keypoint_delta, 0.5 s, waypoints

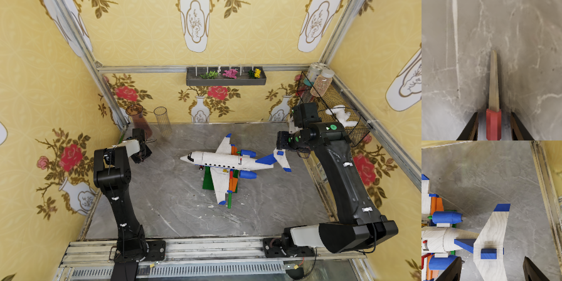R 302 537 428, 6 85 52, 99 2 -14, 65. L -407 835 568, -29 91 31, 72 0 69, 34. Camera 849, 0 77 64, 100 0 0

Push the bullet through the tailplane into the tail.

R501500500493499500502500500 L497500500476500475526500522
